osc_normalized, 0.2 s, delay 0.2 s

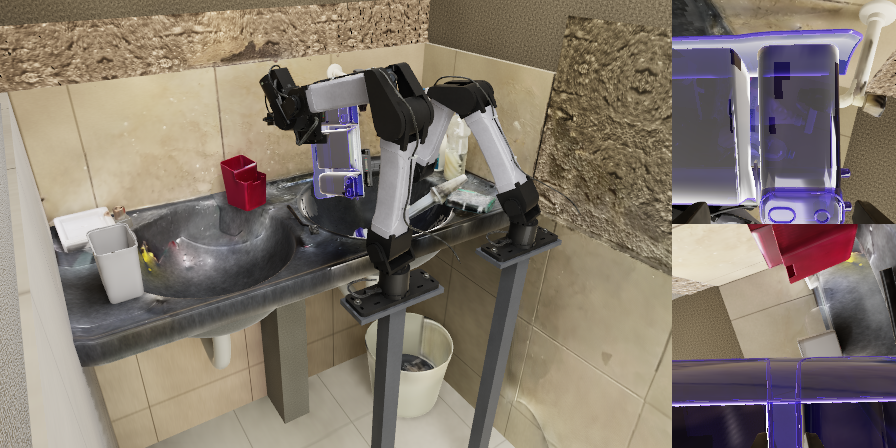R 412 80 113, 30 95 -2, -31 8 -95, 18. L 390 129 272, 53 -80 -29, 30 -15 94, 73. Camera -682 735 663, 75 -45 -49, -51 -86 0

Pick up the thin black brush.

[-0.040, -0.058, -0.007, -0.193, 0.058, -0.088, 1.00, -0.060, 0.060, -0.101, 0.209, -0.082, -0.060, -0.56]
